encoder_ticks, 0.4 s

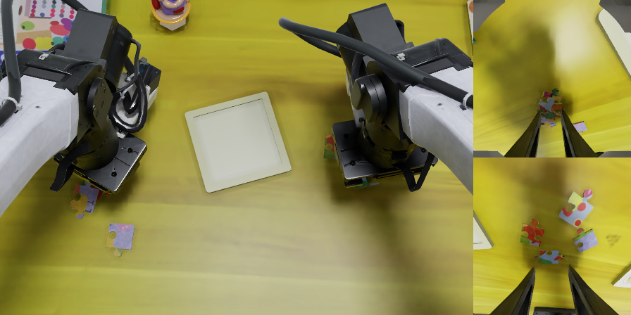R joints 19 94 56 -54 1 8, 249 -145 34, -1 -1 -100, 19 -98 1, 46. L joints -14 94 53 -50 0 17, 255 169 24, 1 1 -100, -50 -86 -1, 28. Camera 1 0 853, 31 1 -95, 0 -100 -2
2262,3112,2687,1435,2055,2141,46,1891,3113,2654,1479,2045,2236,28

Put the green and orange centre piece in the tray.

2262,3112,2687,1435,2055,2141,46,1757,3185,2804,1411,2049,1861,24
